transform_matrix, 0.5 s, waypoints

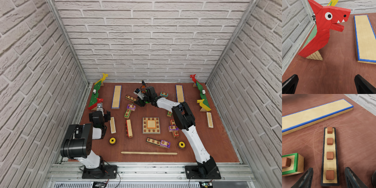R 527 96 32, 39 73 -56, 88 -47 0, 57. L 376 367 76, 86 28 -43, 21 -96 -20, 93. Camera -118 65 903, 63 0 -78, 0 -100 0
right matrix: 0.265 0.883 0.387 0.527 0.495 -0.469 0.731 0.096 0.827 -0.002 -0.562 0.032; gripper: 0.057
left matrix: 0.468 0.212 0.858 0.376 -0.080 -0.957 0.280 0.367 0.880 -0.199 -0.431 0.076; gripper: 0.093

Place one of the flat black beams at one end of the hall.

right matrix: 0.259 0.882 0.394 0.533 0.489 -0.472 0.734 0.104 0.833 0.003 -0.553 0.018; gripper: 0.058
left matrix: 0.467 0.212 0.858 0.377 -0.080 -0.957 0.280 0.367 0.881 -0.199 -0.430 0.076
